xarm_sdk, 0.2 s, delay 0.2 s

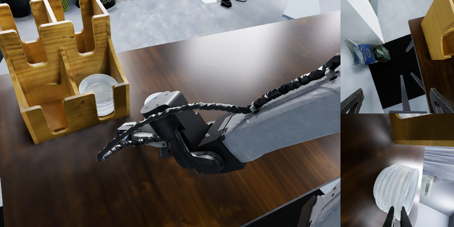R 314 -121 61, 83 -1 -56, 56 -1 83, 10. L 278 361 313, 49 3 -87, 1 -100 -3, 93. Camera -83 7 554, 63 -21 -75, -21 -97 10
right.set_servo_cartesian([314.4, -121.0, 60.8, 124.2, -0.2, 89.1])
right.set_gripper_position(94)
left.set_servo_cartesian([278.0, 361.2, 313.4, -178.1, -29.1, -0.6])
left.set_gripper_position(850)

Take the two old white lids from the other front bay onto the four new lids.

right.set_servo_cartesian([310.7, -118.4, 53.0, 120.3, 0.6, 89.6])
right.set_gripper_position(72)
